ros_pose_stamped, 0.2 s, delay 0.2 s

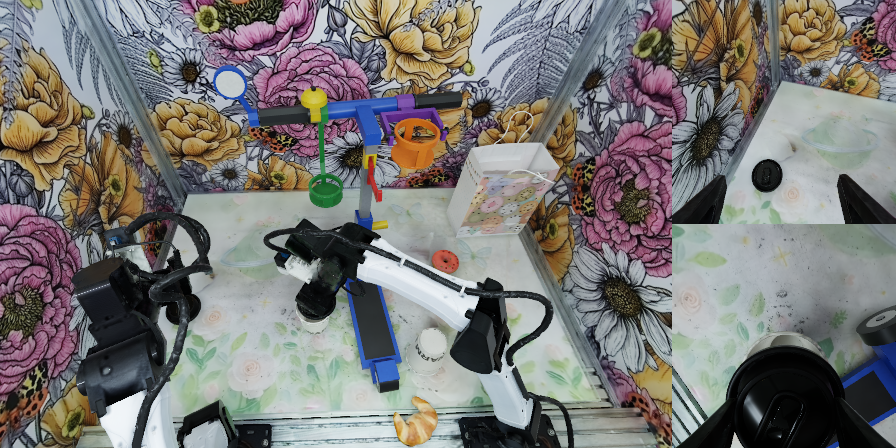R 259 106 163, 13 27 -95, 88 -48 -2, 69. L 237 395 332, 86 28 -42, 31 -95 0, 82. Camera -109 72 860, 64 -2 -77, -3 -100 0
right_pose: {position: {x: 0.2591, y: 0.1059, z: 0.1629}, orientation: {x: -0.852, y: -0.502, z: -0.124, w: 0.085}}
right_gripper: {position: 0.0691}
left_pose: {position: {x: 0.2369, y: 0.3950, z: 0.3319}, orientation: {x: -0.832, y: -0.131, z: -0.532, w: 0.084}}
left_gripper: {position: 0.0817}

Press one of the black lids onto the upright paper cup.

right_pose: {position: {x: 0.2615, y: 0.1104, z: 0.1501}, orientation: {x: -0.860, y: -0.491, z: -0.117, w: 0.078}}
right_gripper: {position: 0.0639}
left_pose: {position: {x: 0.2371, y: 0.3951, z: 0.3320}, orientation: {x: -0.832, y: -0.131, z: -0.532, w: 0.084}}
left_gripper: {position: 0.0822}
